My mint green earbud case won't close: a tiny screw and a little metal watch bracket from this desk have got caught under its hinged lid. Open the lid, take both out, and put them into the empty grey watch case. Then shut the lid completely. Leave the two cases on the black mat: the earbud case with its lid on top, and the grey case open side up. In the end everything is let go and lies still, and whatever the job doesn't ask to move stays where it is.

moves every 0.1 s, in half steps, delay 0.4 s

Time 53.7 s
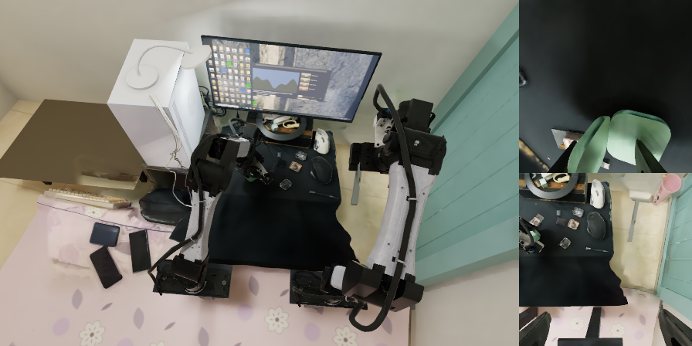C561 R574664350504590544600500493092 L497762398520595524432531433044

L493492487507500493494
L498478496504500497504
L503466506506500499500
L500466498502500502508
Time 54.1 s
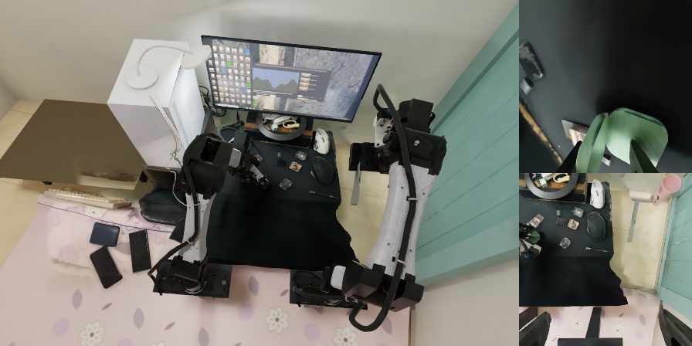C561 R574664350504590544600500493092 L496761397532588535437547439035

L497470492498500504505
L495468489498500504500
L495468489498500504500
L497468496
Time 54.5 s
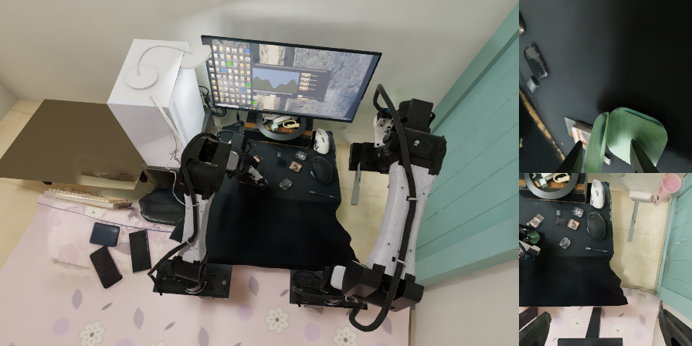C561 R574664350504590544600500493092 L496761397534587536437549440039

L494470499502500504500
L490474499501498506500
L492472501503498506500
L491472505503498504500
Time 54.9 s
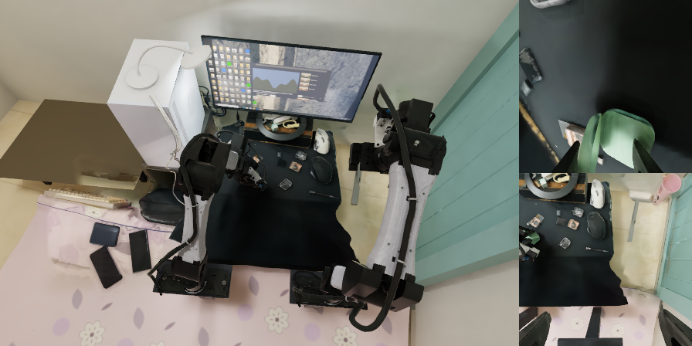C561 R574664350504590544600500493092 L495761394532589531436545437042

L493472507503498504500
L495472507505498505500
L495472509505498505500
L495472509505498505500
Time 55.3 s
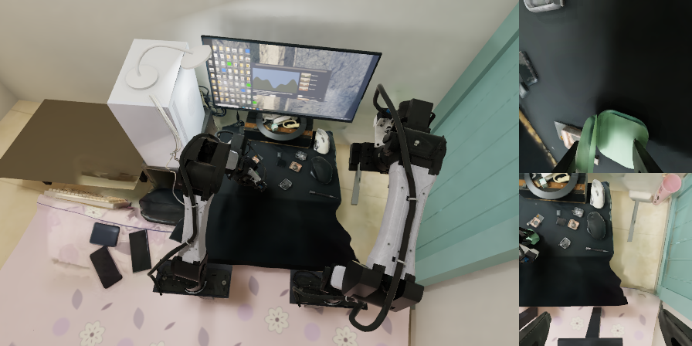C561 R574664350504590544600500493092 L495761393532590530436544437042

L497472510506498503500
L501476512506500501500
L501486506
L502496502
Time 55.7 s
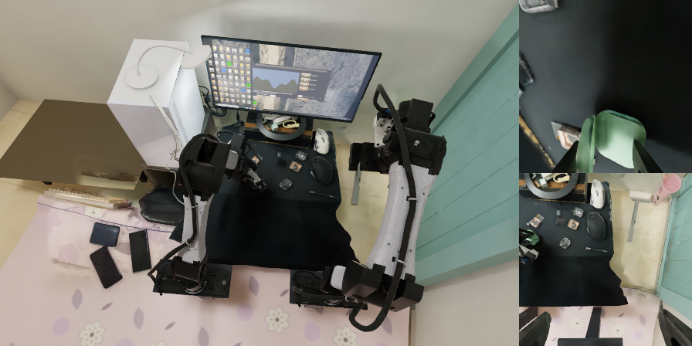C561 R574664350504590544600500493092 L494761392530591529435542436042

hold
hold
hold
hold
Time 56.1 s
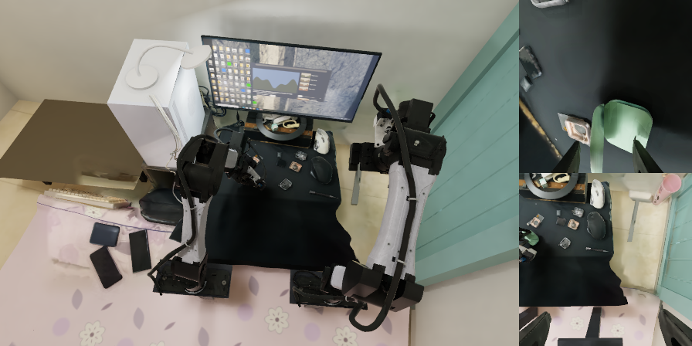C561 R574664350504590544600500493092 L494758393529590531435543437042

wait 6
L493500493500496500500
L484504482498490502500
L479510477496490503500
L476514481496492503500
L476520485497492506500
L474524485495494505500
L479520487497494506500
L479524489495496505500
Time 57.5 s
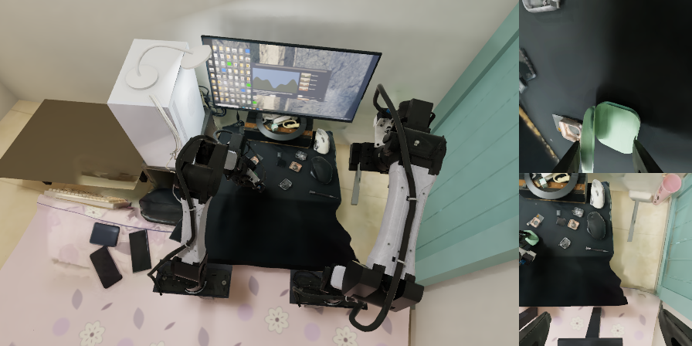C561 R574664350504590544600500493092 L493759390528591530435541436042

L480528485495496505500
L480530485495496505500
L480532483493496505500
L482534484493498507500
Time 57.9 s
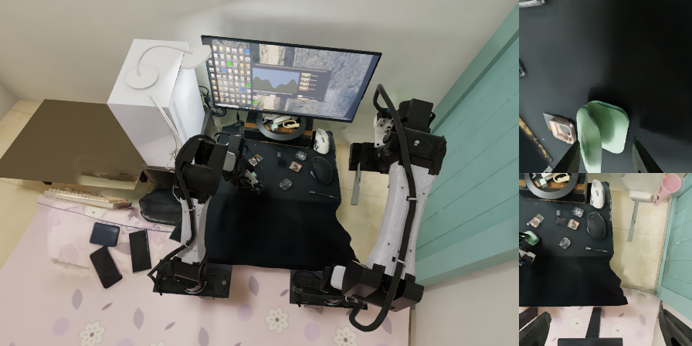C561 R574664350504590544600500493092 L491760389526592530436540434042

L482534484493498507500
L484534484493498507500
L488528484493498505500
L491522487494498503500
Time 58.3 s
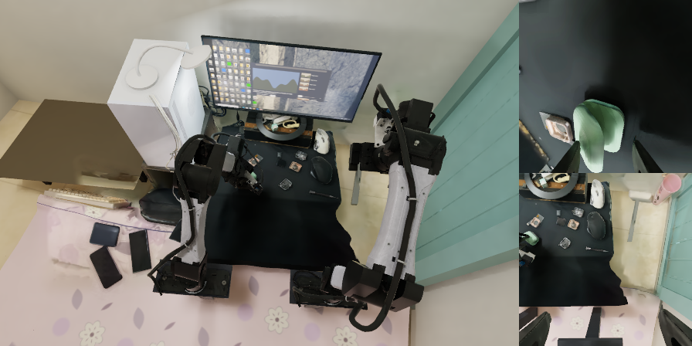C561 R574664350504590544600500493092 L490760389526592530436539434042

L491522487494498501500
L491522487494498503500
L491522487494498503500
L491522487494498503500
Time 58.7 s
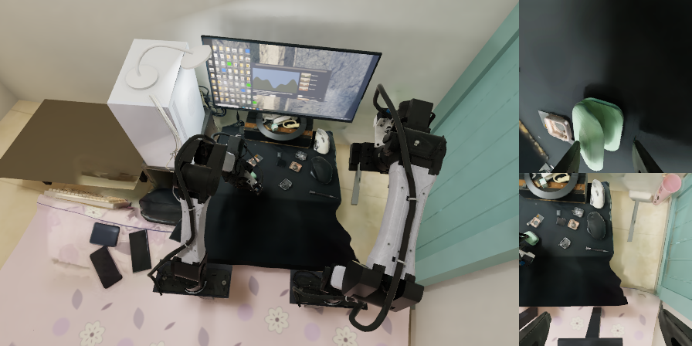C561 R574664350504590544600500493092 L489760389525592530436539434042

L491522489494498503500
L491522489494498503500
L491522489
L493522489
L493518491
L497512494
L498506498
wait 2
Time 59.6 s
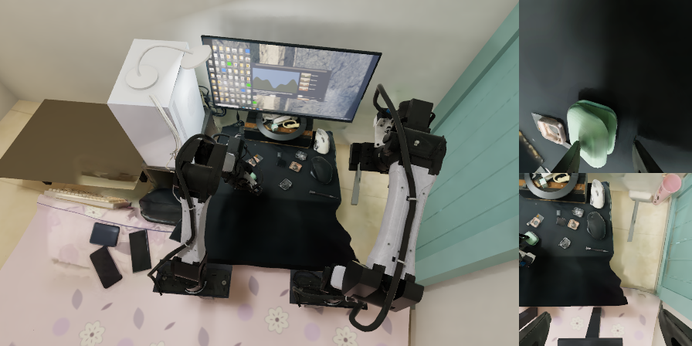C561 R574664350504590544600500493092 L489762388523593528435537433042

hold
hold
hold
L498508496
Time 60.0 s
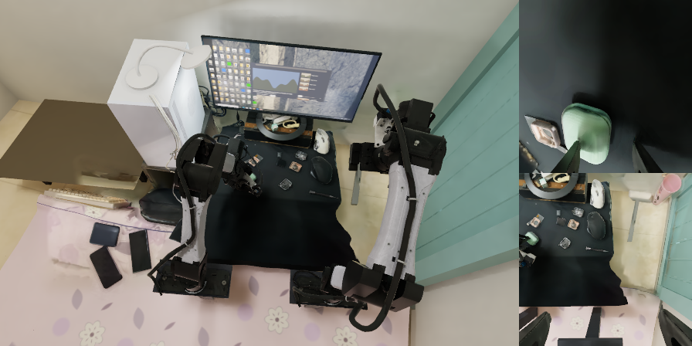C561 R574664350504590544600500493092 L488763388523593528435536433042

L497516492496500500500
L497520488
L496524485494500501500
L496524483494500501500
L496526481492500501500
L497512490496500502500
L498500498500500500500
hold
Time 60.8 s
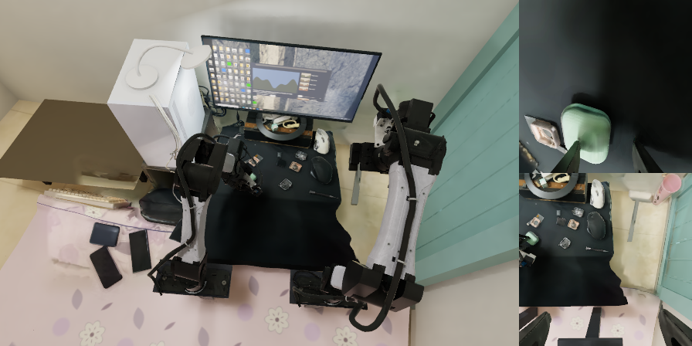C561 R574664350504590544600500493092 L488763388524593528436537433042

hold
hold
L498500496
hold
hold
L498502496
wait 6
L502484504504500500500
L504468515508500499500
L505442523512500497500
L508416531517500496500
L503380523519488496540
L501358510516476498540
L495370489514470498529
L492394479512468497511
L498434482508478497506
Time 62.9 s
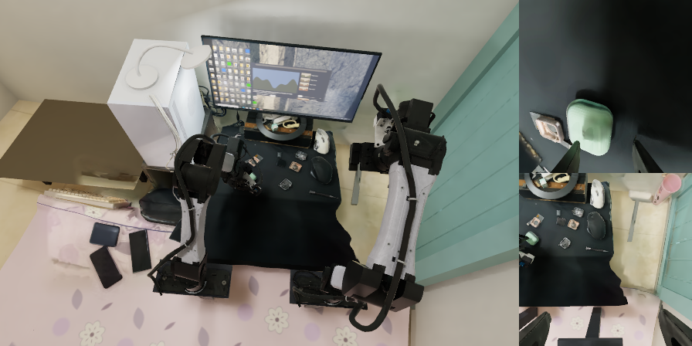C561 R574664350504590544600500493092 L488757388524592530437538433062

L507460493506488499500
L509470505506496499500
L513472506506498499500
L513470508506500497500
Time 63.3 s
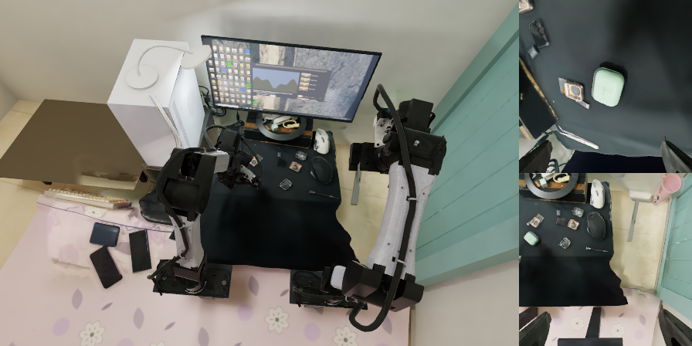C561 R574664350504590544600500493092 L485742384518591537447541425091

L513470508506502497500
L513472508506502497500
L511478507506502499500
L507488507
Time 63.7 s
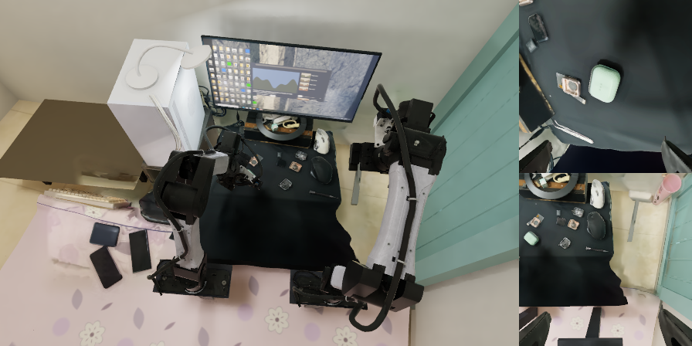C561 R574664350504590544600500493092 L484742384517591537449540424091

L503494506
L499496506
L499496506
L499496506
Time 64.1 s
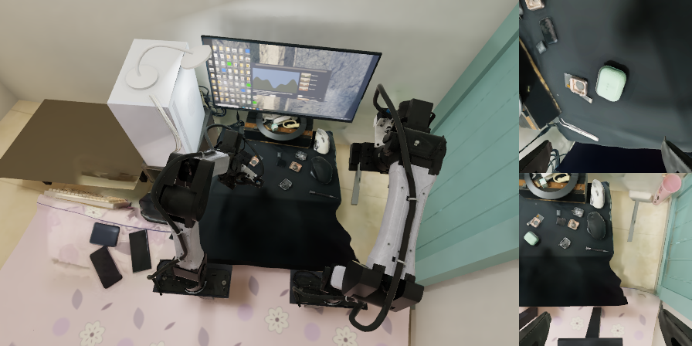C561 R574664350504590544600500493092 L486740384518590539449542425091

L499496506
L499496506
L501496506
L500498504
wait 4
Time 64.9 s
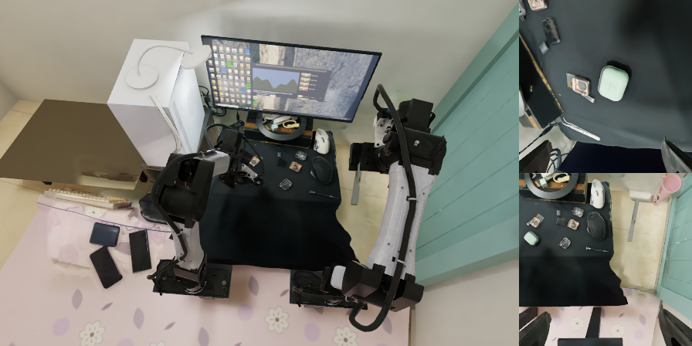C561 R574664350504590544600500493092 L486739385518590539449543425091

hold
hold
hold
hold
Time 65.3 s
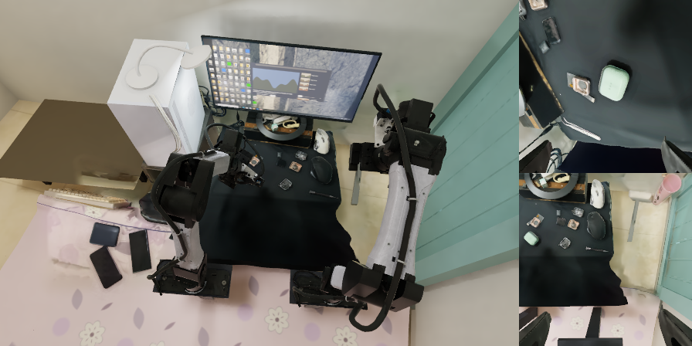C561 R574664350504590544600500493092 L486739385518590539449543425091

hold
hold
hold
hold
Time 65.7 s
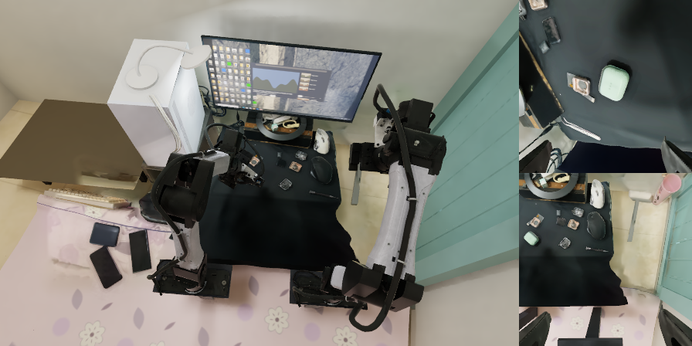C561 R574664350504590544600500493092 L486739385518590539449543425091

hold
hold
hold
hold
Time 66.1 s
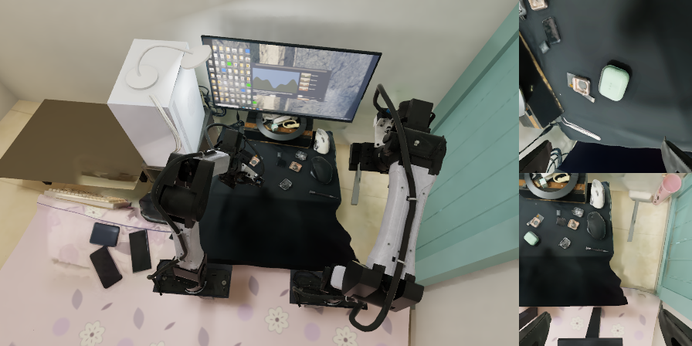C561 R574664350504590544600500493092 L486739385518590539449543425091

done
